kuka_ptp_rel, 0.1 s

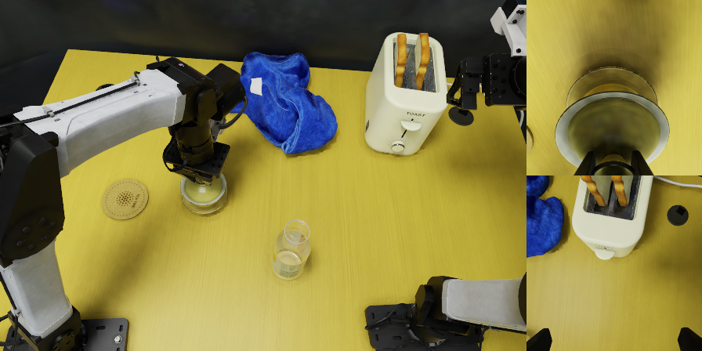R joints -14 77 97 -84 -7 -10, 274 -358 301, 46 1 -89, -3 -100 -3, 95. L joints -40 110 88 -69 0 -21, 272 83 86, -2 2 -100, -34 -94 -1, 28. Camera -83 3 710, 50 -5 -87, -5 -100 3

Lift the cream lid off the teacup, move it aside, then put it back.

L: PTP_REL {A1 1.65, A2 -0.88, A3 1.22, A4 -2.04, A5 -0.06, A6 1.76}
L: GRIP(23.7)
